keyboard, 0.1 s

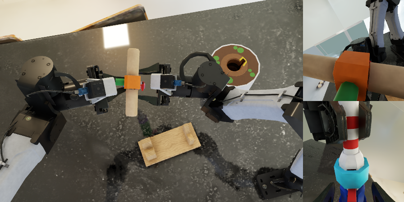R -95 575 287, -99 -17 1, 7 -37 92, 56. L -81 502 253, 97 10 23, 16 44 -88, 13. Camera 844, -8 92 38, 100 8 0

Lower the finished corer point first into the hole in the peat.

R> s1 x43 L> f1 w1 x13
